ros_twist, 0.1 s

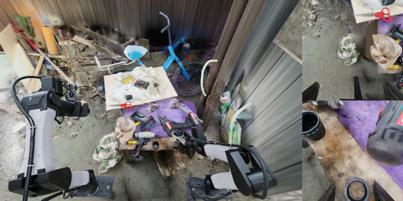R 243 -160 19, 35 61 -71, 85 -52 -2, 53. L 274 358 314, 49 1 -87, 2 -100 -1, 92. Camera -120 -12 852, 66 2 -75, 2 -100 -1

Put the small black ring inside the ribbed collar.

right_twist: {linear: {x: 0.000, y: 0.000, z: 0.000}, angular: {x: 0.00, y: 0.00, z: 0.00}}
right_gripper: {position: 0.052}
left_twist: {linear: {x: 0.000, y: 0.000, z: 0.000}, angular: {x: 0.00, y: 0.00, z: 0.00}}
left_gripper: {position: 0.092}
